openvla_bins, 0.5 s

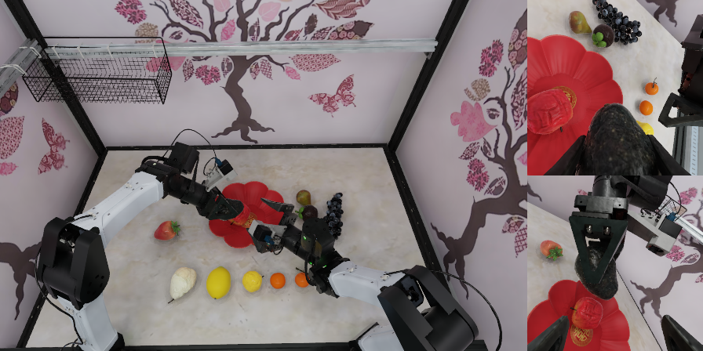R -15 106 810, -77 -44 46, 42 -89 -15, 87. L -94 91 847, 77 41 50, 38 34 -86, 53. Camera 889, 0 -64 -77

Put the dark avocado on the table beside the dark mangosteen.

127 128 128 129 128 127 240 135 127 124 127 127 127 84
